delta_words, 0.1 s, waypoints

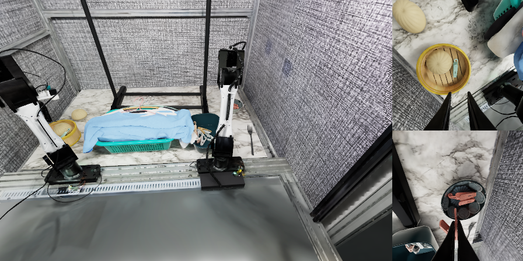R 186 557 919, 17 98 2, 98 -17 7, 3. L -661 512 654, 24 96 14, 86 -14 -49, 26. Camera 669, 0 66 75, 100 0 0

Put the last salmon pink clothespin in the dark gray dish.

R right 8 down 34 away 18 tipnear 1 ccw 5 close 3 L right 1 near 1 tipaway 0 open 1
